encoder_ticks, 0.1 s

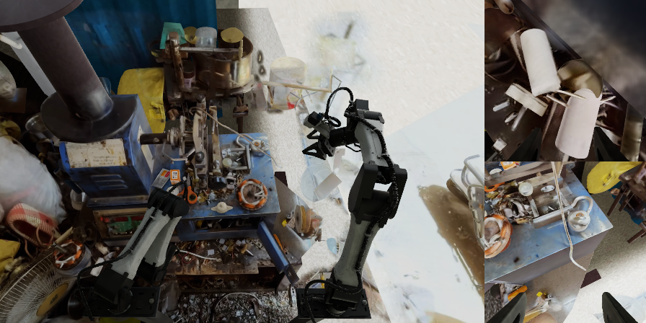R joints -10 123 112 -67 -49 -74, 469 -264 163, 26 71 -65, 94 -35 -1, 67. L joints -24 176 29 74 -37 -71, 199 330 -250, 47 44 -77, 77 -64 10, 47. Camera -142 -29 933, 57 -1 -82, 0 -100 2
1936,3449,3317,1290,1495,1206,67,1770,4052,2376,2896,1631,1241,47

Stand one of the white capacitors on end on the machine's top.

1936,3449,3317,1290,1495,1206,67,1779,4054,2390,2904,1666,1260,46
